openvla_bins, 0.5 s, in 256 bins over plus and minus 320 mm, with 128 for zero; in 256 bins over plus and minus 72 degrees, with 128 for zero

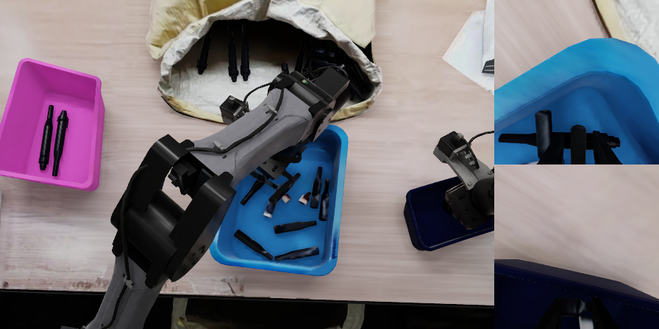R 366 66 813, -12 18 98, 88 -44 19, 30. L 34 -13 839, -21 24 95, 60 -73 32, 30. Camera 812, 0 -37 -93

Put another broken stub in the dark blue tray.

128 127 128 129 128 128 0 128 128 128 128 128 128 82
